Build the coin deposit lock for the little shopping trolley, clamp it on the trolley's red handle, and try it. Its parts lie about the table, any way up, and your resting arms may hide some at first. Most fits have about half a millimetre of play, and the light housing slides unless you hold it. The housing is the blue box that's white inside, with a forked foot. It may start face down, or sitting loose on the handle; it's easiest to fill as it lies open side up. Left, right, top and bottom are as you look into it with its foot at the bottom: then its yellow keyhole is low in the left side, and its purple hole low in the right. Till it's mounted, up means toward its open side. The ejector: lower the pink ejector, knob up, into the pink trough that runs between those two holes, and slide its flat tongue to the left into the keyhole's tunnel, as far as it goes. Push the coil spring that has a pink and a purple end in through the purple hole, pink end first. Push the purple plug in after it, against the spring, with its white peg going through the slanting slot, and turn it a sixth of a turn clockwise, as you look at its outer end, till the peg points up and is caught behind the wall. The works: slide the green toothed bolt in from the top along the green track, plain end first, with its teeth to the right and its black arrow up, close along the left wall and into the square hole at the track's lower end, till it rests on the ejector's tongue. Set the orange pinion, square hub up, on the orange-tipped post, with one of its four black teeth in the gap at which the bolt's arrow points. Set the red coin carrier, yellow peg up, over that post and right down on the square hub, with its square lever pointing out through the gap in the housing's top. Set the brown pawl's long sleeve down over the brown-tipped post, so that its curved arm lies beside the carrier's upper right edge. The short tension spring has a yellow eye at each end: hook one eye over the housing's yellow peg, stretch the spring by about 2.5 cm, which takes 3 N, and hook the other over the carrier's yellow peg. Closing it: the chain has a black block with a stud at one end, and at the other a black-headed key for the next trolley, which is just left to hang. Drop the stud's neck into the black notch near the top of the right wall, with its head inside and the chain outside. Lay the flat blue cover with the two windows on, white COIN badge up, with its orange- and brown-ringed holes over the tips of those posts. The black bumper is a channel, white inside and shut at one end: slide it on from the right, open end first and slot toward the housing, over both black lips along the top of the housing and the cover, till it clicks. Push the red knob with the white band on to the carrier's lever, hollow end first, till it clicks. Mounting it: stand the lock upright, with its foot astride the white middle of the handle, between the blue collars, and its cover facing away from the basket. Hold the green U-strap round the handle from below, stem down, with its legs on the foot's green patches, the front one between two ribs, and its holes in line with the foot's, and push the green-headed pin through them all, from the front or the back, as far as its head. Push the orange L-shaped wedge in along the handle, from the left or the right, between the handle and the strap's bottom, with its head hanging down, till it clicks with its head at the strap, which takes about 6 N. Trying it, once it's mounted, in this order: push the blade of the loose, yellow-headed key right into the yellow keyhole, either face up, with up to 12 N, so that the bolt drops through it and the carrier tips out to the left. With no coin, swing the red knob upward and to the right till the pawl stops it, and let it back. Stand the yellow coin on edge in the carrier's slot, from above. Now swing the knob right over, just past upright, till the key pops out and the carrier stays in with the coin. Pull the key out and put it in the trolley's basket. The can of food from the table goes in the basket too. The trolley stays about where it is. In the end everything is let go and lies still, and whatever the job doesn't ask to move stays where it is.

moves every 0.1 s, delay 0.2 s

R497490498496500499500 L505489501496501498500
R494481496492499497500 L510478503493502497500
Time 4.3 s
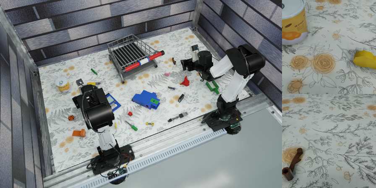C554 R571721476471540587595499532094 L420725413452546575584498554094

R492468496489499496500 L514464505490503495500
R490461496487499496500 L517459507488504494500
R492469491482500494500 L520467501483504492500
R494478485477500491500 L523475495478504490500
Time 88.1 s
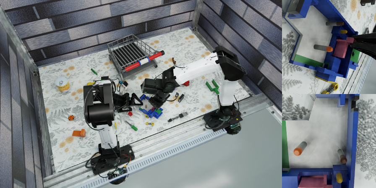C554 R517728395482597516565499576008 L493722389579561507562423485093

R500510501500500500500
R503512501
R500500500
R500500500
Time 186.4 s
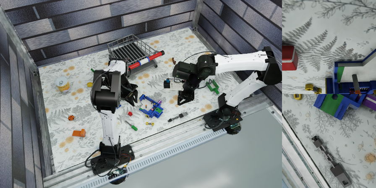C554 R545707387472595489522517596028 L489723396538590477561495579023

R499492508494512498500 L467488521510504506500
R500492507494513498500 L467490523509505507500
R499491511493515497500 L462490528511504508500
R499492507495512498500 L468493523508503507500
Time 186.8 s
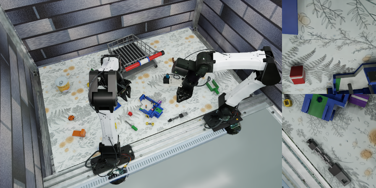C554 R544707391473595488535521591028 L480720403533593486563489577023

R500492507494512498500 L468497522507503507500
R501492508494513498500 L467499526507504508500
R500492511493515497500 L461497532509503509500
R499492508494512498500 L467497526508503508500
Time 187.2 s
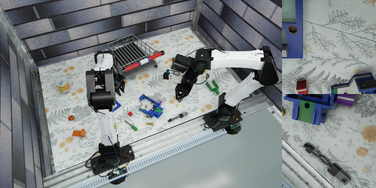C554 R544706394473595487547525585028 L471718410528596494565486575023

R500493507494512498500 L468497527509503509500
R500493508494513498500 L467498530509503509500
R500492511493515497500 L461498538511503511500
R500492508494512498500 L466499532509502509500
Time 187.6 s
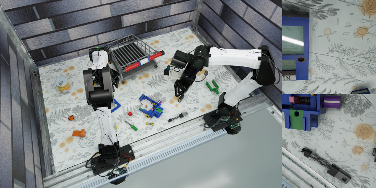C554 R544706398474595486558527577028 L463717416522598500567485572023

R500492507494512498500 L466498532509502510500
R501493508494513497500 L465497533510502511500
R501492511493515497500 L460497539511502513500
R500493508494512498500 L466498532509501511500
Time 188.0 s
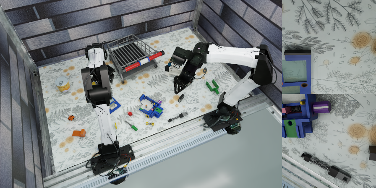C554 R544705402474595484568530567028 L454717425515599507569485570023

R501493507494512498500 L466498534509501512500
R501493508494513498500 L465498536509501513500
R501492511493515497500 L460497542510500514500
R501493508494512498500 L465498535509500512500
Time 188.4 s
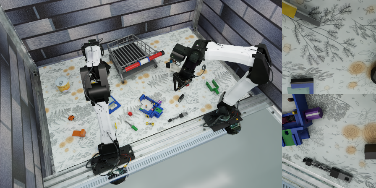C554 R544705405473595483577531556028 L446716433506599514571486569023

R501493508494512497500 L466499536509499513500
R501493508493513497500 L467500538509499515500
R501492511492515497500 L465499547510499517500
R501493507494512498500 L470499539508499515500
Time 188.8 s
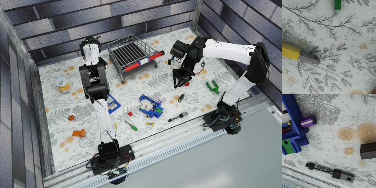C554 R544704409473595482584532544028 L439717442497598520572488568023

R502493508493513498500 L478509536507499513500
R502493510492515497500 L484519534506499511500
R502493512492516497500 L486524534506499510500
R502493514491518497500 L490517528505500508500
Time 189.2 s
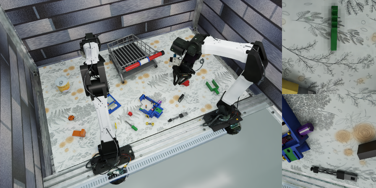C554 R544704413472594480590533530028 L433720451486596525573493568023

R503493515490521497500 L492504521505499506500
R503492519488524496500 L491493517506499505500
R504492520488525496500 L490490515507499505500
R504492519487525496500 L492494513505499504500
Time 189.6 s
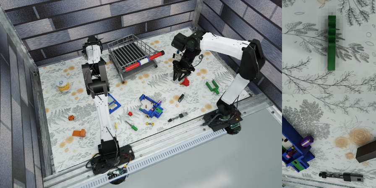C554 R544703420470593479594532509028 L432726455484596525573495568023

R505492518487525496500 L492495511504499504500
R505493518486525496500 L494496509503499503500
R505493518486525496500 L495498506503499502500
R506493517486525497500 L497502503
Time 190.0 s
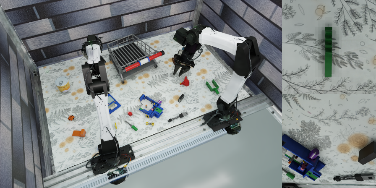C554 R545702429467592478594529481028 L431724457481594528573494568023

R506493517486525497500 L499503500
R507492517485525497500 L500504498
R506493518485525497500 L500505497
R507493518484525497500 L501505497
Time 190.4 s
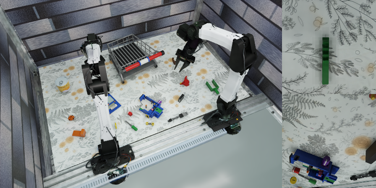C554 R547702437463590477586524455028 L430723459480593530573494568023

R507493517484525497500 L501505497
R508493517484525497500 L501503498
R508493516484525497500 L500502499
R508494514484524498500
